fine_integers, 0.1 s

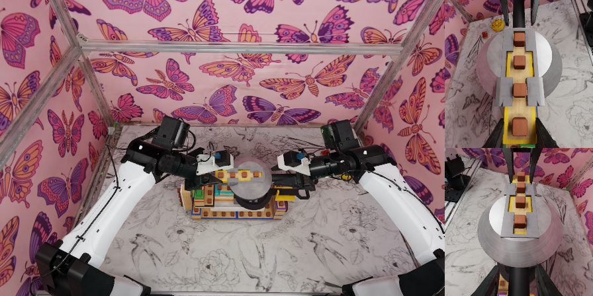R 277 -87 287, 10 84 -53, 97 4 26, 40. L 276 75 285, 18 -74 -65, -97 -1 -25, 31. Camera -116 71 879, 64 -1 -77, 0 -100 1
27747,-8681,28749,-15119,-18206,-11063,3999,27599,7508,28536,17034,-18771,10263,3103

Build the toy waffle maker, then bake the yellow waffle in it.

27576,-11236,29278,-15631,-18313,-10708,4078,27021,7505,27889,17410,-18664,9978,1658
